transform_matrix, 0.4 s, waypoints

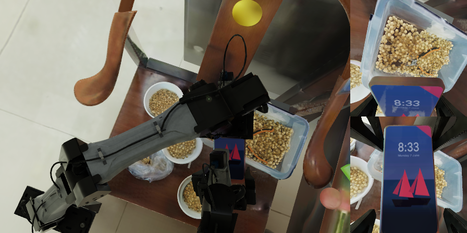R 256 -183 139, 78 -5 -63, 23 -91 35, 92. L 353 -152 153, 14 -29 -95, 24 -92 31, 77. Camera 165 -81 871, 23 8 -97, 34 -94 0
right matrix: 0.589 0.227 0.776 0.256 0.416 -0.908 -0.049 -0.183 0.693 0.352 -0.629 0.139; gripper: 0.092
left matrix: 0.961 0.238 0.143 0.353 0.271 -0.919 -0.287 -0.152 0.063 0.315 -0.947 0.153; gripper: 0.077

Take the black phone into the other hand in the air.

right matrix: 0.581 0.233 0.780 0.263 0.428 -0.902 -0.050 -0.184 0.692 0.363 -0.624 0.134
left gripper: 0.067
